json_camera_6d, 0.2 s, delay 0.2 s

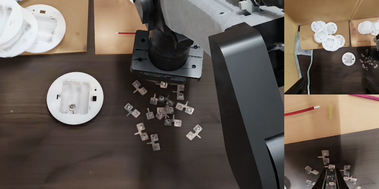R 35 -27 755, -2 36 93, 99 13 -3, 17. L -204 -114 463, -3 -14 99, 100 1 3, 93. Camera 712, 1 -38 -93
{"right": {"position": [0.035, -0.027, 0.755], "rotation": [0.131, -0.923, 0.363, 0.991, 0.130, -0.028], "gripper": 0.017}, "left": {"position": [-0.204, -0.114, 0.463], "rotation": [0.018, -0.991, -0.135, 0.999, 0.013, 0.035], "gripper": 0.093}}

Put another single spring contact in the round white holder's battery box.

{"right": {"position": [0.035, -0.018, 0.764], "rotation": [0.122, -0.914, 0.388, 0.992, 0.117, -0.037], "gripper": 0.016}, "left": {"position": [-0.203, -0.114, 0.463], "rotation": [0.018, -0.991, -0.135, 0.999, 0.014, 0.034], "gripper": 0.093}}
